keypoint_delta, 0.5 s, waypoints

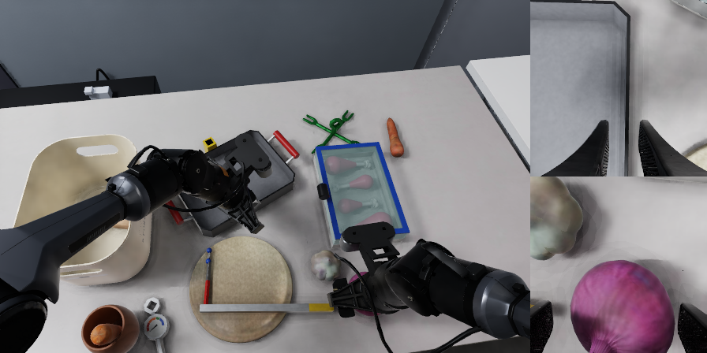R 173 598 144, -3 99 16, 99 1 17, 87. L -29 579 314, 40 87 29, 57 2 -82, 20. Camera 639, 0 85 53, 100 0 0

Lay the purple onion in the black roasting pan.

R504510499506501503494499501 L499500499503500496499500504
